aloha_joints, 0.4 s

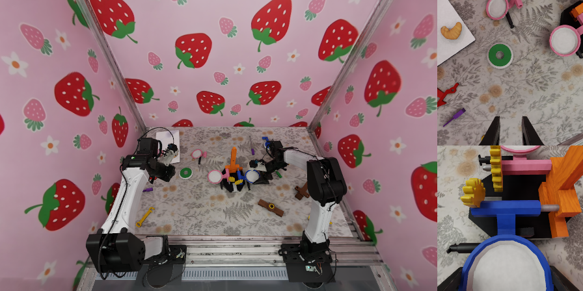R joints 11 115 75 -45 -44 -83, 349 -121 51, -6 69 -72, 100 9 0, 81. L joints 2 74 71 -65 14 25, 287 276 203, 39 -23 -89, -45 -89 3, 24. Camera -118 62 886, 63 0 -78, -1 -100 -1
[0.037, 1.284, 1.247, -1.129, 0.241, 0.443, 0.25, 0.196, 2.008, 1.316, -0.783, -0.763, -1.443, 0.85]

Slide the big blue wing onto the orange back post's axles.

[0.037, 1.284, 1.247, -1.129, 0.241, 0.443, 0.25, 0.193, 2.040, 1.365, -0.812, -0.767, -1.459, 0.42]
